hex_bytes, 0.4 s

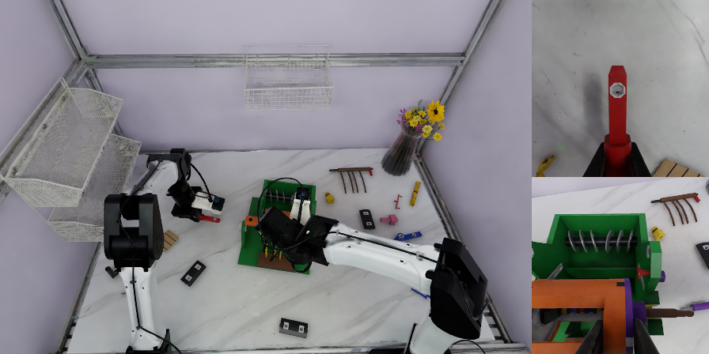R 89 717 427, 11 68 73, 99 0 -15, 24. L -213 827 525, 20 98 -1, -17 2 -99, 20. Camera 878, 0 77 64, 100 0 0

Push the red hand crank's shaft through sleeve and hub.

800800800800800800FFF91A9B17B097384B81FFFF
